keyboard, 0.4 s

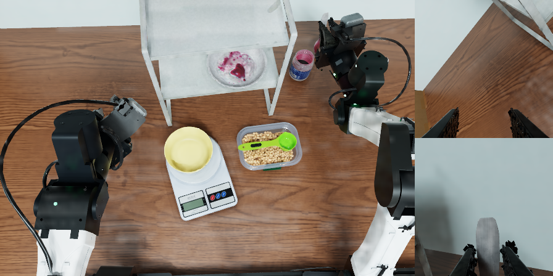R 258 692 547, -26 -3 97, 97 -2 25, 16. L -216 630 284, -8 58 81, 64 65 -40, 35. Camera 911, -3 93 36, 100 3 0

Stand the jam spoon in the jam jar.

R> a7 f10 w4 i4 x16
